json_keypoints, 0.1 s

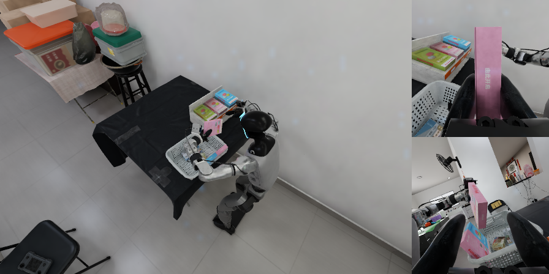R 285 -171 246, 32 90 30, 90 -19 -39, 56. L 302 45 283, 2 -99 -15, -95 -7 30, 23. Camera -151 657 1172, 38 -50 -78, -79 -61 0
{"right": {"points": [246.7, -278.7, 209.6, 250.5, -163.7, 260.6, 318.9, -177.8, 230.8]}, "left": {"points": [298.9, 164.0, 301.0, 281.4, 43.9, 289.8, 322.0, 46.7, 277.2]}}

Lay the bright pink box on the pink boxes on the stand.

{"right": {"points": [251.4, -264.0, 210.3, 239.0, -151.8, 266.3, 309.1, -154.9, 235.3]}, "left": {"points": [305.1, 145.9, 306.1, 285.2, 26.2, 312.2, 320.0, 25.7, 297.5]}}
